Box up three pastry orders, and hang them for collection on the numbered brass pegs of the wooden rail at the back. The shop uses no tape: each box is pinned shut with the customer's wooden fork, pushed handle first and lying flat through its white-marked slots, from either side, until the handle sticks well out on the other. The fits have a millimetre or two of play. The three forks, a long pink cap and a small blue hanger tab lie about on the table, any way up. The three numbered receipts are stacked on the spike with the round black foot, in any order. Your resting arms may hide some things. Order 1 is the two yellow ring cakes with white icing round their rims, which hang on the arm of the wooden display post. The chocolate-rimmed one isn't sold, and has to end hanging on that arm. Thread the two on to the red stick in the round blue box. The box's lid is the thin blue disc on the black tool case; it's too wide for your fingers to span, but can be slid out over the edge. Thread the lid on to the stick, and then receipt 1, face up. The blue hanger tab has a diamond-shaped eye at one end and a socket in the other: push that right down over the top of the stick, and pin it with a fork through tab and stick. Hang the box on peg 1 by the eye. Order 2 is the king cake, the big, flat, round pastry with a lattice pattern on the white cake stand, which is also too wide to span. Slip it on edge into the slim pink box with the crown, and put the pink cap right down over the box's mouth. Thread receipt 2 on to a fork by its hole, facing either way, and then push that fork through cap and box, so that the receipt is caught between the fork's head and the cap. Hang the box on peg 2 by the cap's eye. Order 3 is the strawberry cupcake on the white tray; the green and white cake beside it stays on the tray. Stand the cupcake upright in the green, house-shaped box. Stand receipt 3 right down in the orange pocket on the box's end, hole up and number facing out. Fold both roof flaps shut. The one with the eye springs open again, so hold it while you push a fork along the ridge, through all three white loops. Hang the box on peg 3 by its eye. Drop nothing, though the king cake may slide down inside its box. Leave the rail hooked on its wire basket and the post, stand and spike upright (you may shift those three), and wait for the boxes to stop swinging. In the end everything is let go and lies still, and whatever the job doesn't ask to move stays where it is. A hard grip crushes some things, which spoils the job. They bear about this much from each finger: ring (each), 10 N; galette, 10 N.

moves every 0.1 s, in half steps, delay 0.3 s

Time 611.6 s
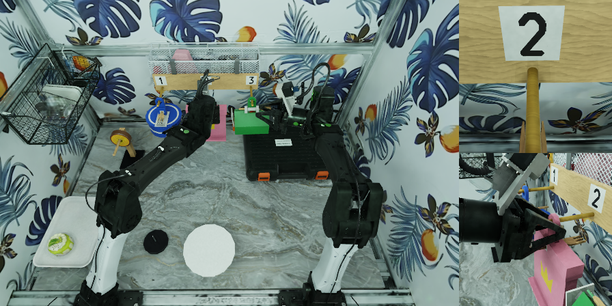C551 R519635401406508534534499594035 L476646428501524597600498499046

L500536497491500507500
L500536497491500507500
L500536497491500507500
L500536497491500507500
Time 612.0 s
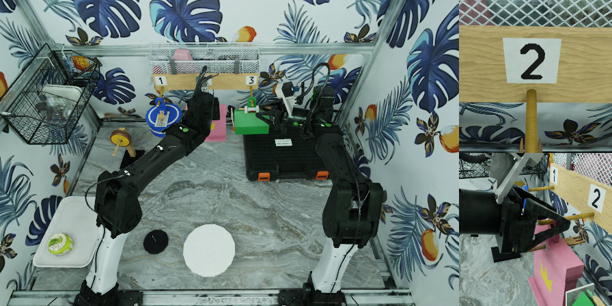C551 R519635401406508534534499594035 L476644428502522597600497499047

L500532497492500506500
L502522499495500504500
L502512499
L501504502
hold
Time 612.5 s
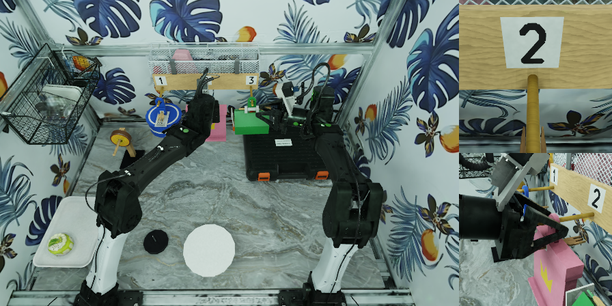C551 R519635401406508534534499594035 L476648427501526597600500499047

hold
hold
L502496499
L502496499
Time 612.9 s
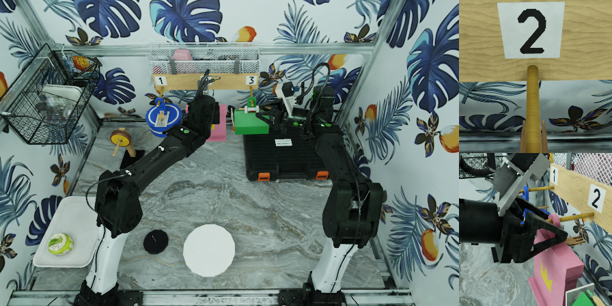C551 R519635401406508534534499594035 L476649428501527596600501499047

L500496500
L500496500
L500496500
L500494500
L497478480506498495500
L492460458509496493500
L491466433508496494500
L492470412502496496500
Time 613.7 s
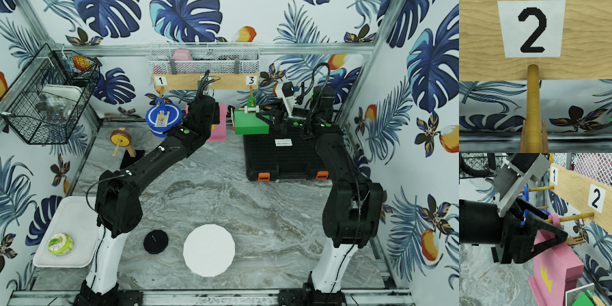C551 R519635401406508534534499594035 L476650428500526596600500500047

L497470406502498496500
L498466410502498496500
L496456427505498493500
L490440439508498491500
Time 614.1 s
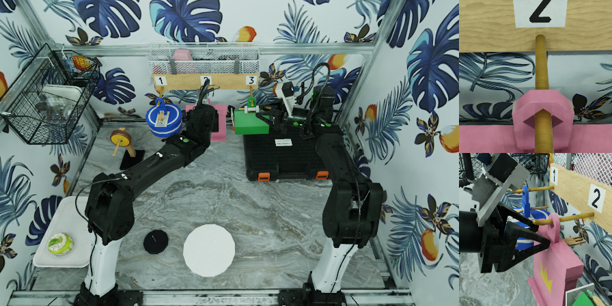C551 R519635401406508534534499594035 L475653417498528596600503501047

L489436447510498490500
L488440453510498490500
L492442458510498490500
L494450469508498491500
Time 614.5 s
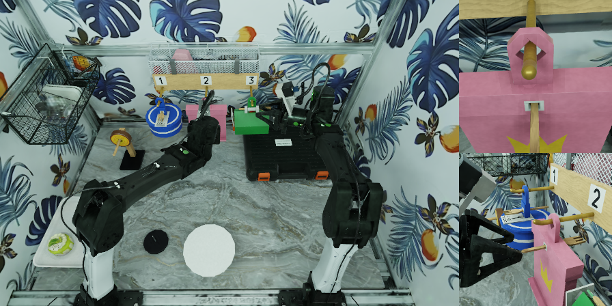C551 R519635401406508534534499594035 L476653408498529596600505500047

L493452472507498489500
L493452472507500489500
L494452469507500489500
L494448467508500491500
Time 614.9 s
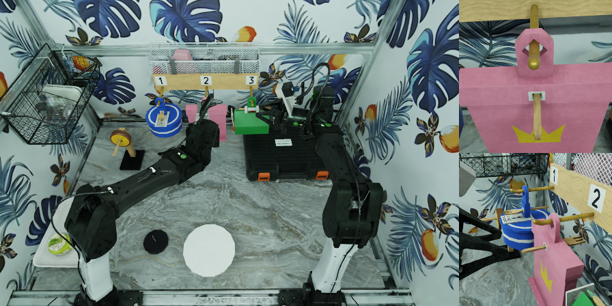C551 R519635401406508534534499594035 L476652404498528596600505501047

L495448471508500491500
L495450474505500491500
L494454479505500491500
L494456482505500491500
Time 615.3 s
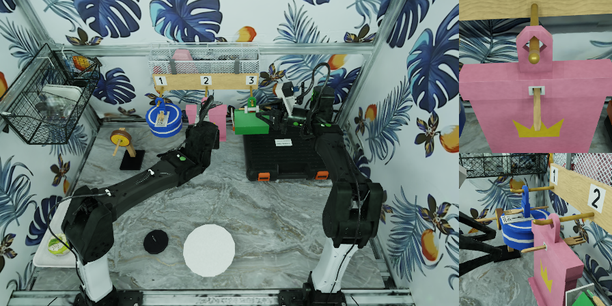C551 R519635401406508534534499594035 L476651401498528596600504500047

L494458482507500492500
L494460482505500493500
L494460482505500493500
L495458484507500492500
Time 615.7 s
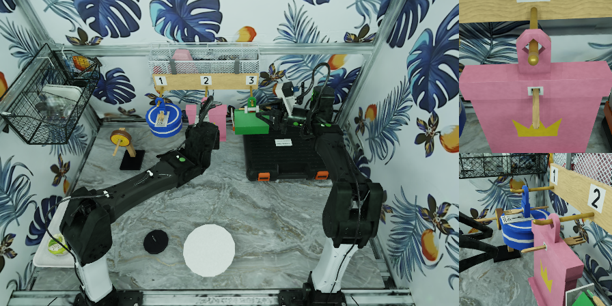C551 R519635401406508534534499594035 L476650401499527596600504500047

L493462485505500493500
L494478492
L498498497
L501512502
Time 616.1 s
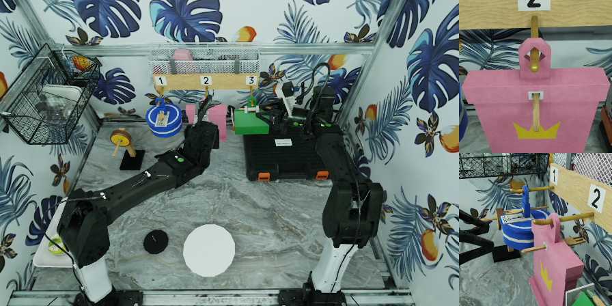C551 R519635401406508534534499594035 L475645399500525597600501500047

L502514503
L502512503
L502512503
L502510503
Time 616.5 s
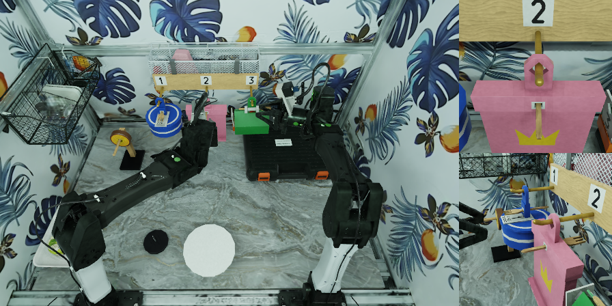C551 R519635401406508534534499594035 L475643399500524597600500501047

L502510503
L502508503
L502508503
L502508503
L502508503
L502508503
L502506503
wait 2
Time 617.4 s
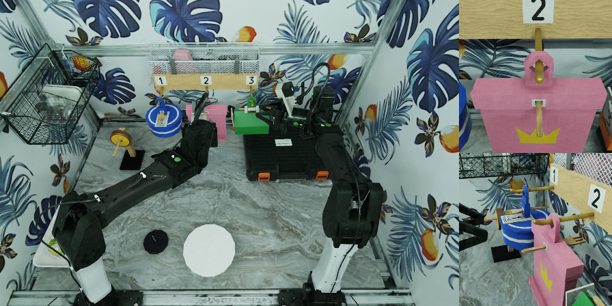C551 R519635401406508534534499594035 L475644399499525597600500501047

hold
hold
hold
hold
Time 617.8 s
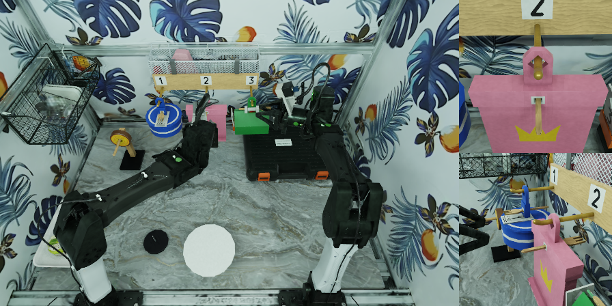C551 R519635401406508534534499594035 L475645399499525597600501501047

hold
hold
hold
hold
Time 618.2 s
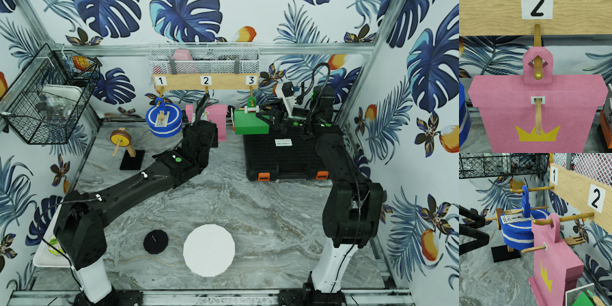C551 R519635401406508534534499594035 L475645399499525597600501501047

hold
hold
hold
hold
